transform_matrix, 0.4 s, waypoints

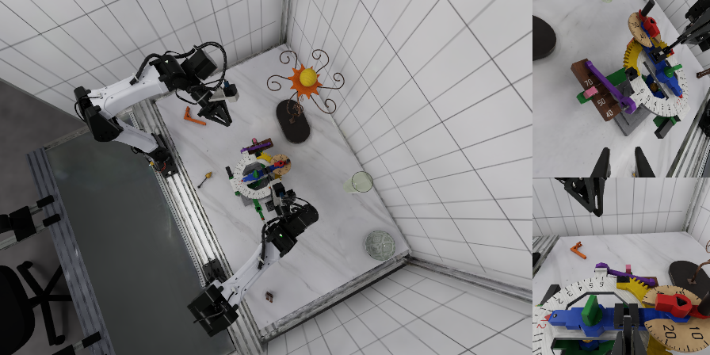R 366 -48 217, 7 97 -25, 100 -8 -1, 6. L 321 209 241, 31 -73 -60, -59 -65 48, 19. Camera 297 -149 976, 8 16 -98, 89 -45 0
right matrix: 0.031 0.997 0.071 0.366 0.249 -0.076 0.965 -0.048 0.968 -0.012 -0.251 0.217; gripper: 0.006
left matrix: 0.743 -0.592 0.313 0.321 -0.206 -0.646 -0.735 0.209 0.637 0.481 -0.602 0.241; gripper: 0.019

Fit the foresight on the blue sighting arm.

right matrix: 0.015 0.997 0.081 0.366 0.238 -0.083 0.968 -0.047 0.971 0.005 -0.239 0.220; gripper: 0.000
left matrix: 0.744 -0.590 0.314 0.322 -0.208 -0.651 -0.730 0.211 0.635 0.478 -0.607 0.240
